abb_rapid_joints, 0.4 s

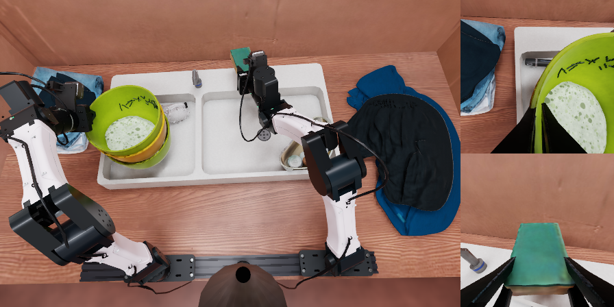R joints 23 128 84 29 6 7, 594 -26 167, 93 27 -25, 25 -96 -9, 55. L joints 33 102 90 -48 27 29, 408 424 228, 62 -14 -77, -10 -99 10, 5. Camera 3 19 887, 38 2 -93, -3 -100 -4
T_ROB_R: MoveAbsJ [23.5,128.0,84.5,28.7,6.2,6.5], vmax, fine, tool0;
T_ROB_R: g_MoveTo 54.5;
T_ROB_L: MoveAbsJ [33.0,101.8,89.6,-48.0,27.3,28.9], vmax, fine, tool0;
T_ROB_L: g_MoveTo 5.0;

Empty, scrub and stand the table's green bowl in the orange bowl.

T_ROB_R: MoveAbsJ [24.9,131.2,82.5,32.5,9.3,2.1], vmax, fine, tool0;
T_ROB_R: g_MoveTo 14.2;
T_ROB_L: MoveAbsJ [33.2,100.1,87.8,-46.7,28.5,29.7], vmax, fine, tool0;
T_ROB_L: g_MoveTo 0.0;
